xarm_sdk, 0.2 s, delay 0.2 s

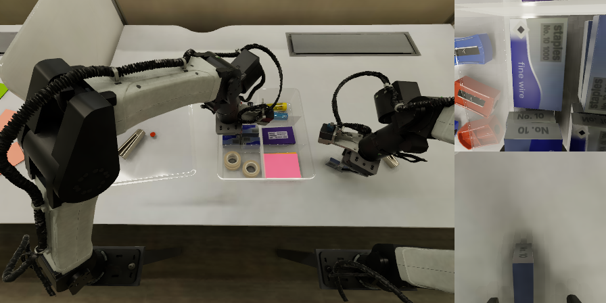R 257 -312 40, 8 11 -99, 87 -48 2, 46. L 364 -5 41, 17 -11 -98, -99 -1 -17, 29. Camera 51 1 548, 42 1 -91, 1 -100 -1
right.set_servo_cartesian([257.2, -311.6, 39.7, 179.1, -7.4, 61.1])
right.set_gripper_position(414)
left.set_servo_cartesian([364.2, -4.7, 40.6, -170.4, -6.3, -90.4])
left.set_gripper_position(260)

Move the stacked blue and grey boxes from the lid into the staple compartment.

right.set_servo_cartesian([255.7, -307.3, 31.6, 180.6, -6.5, 60.7])
right.set_gripper_position(420)
left.set_servo_cartesian([362.0, 0.1, 43.8, -170.6, -6.5, -90.3])
left.set_gripper_position(124)
